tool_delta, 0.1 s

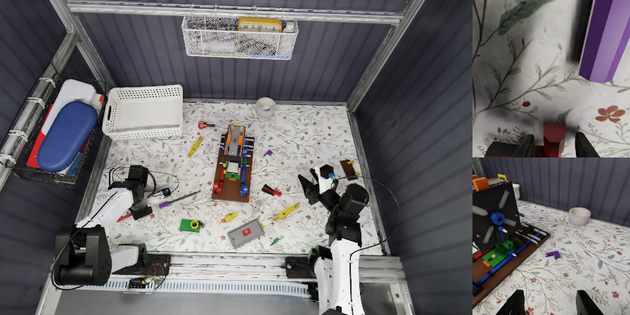R 253 782 366, -46 25 85, 88 0 48, 46. L -348 958 301, -20 98 8, 45 16 -88, 36. Camera 981, 1 88 48, 100 -2 0

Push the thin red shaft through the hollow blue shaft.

R500500500500500500499 L500500502500500500499
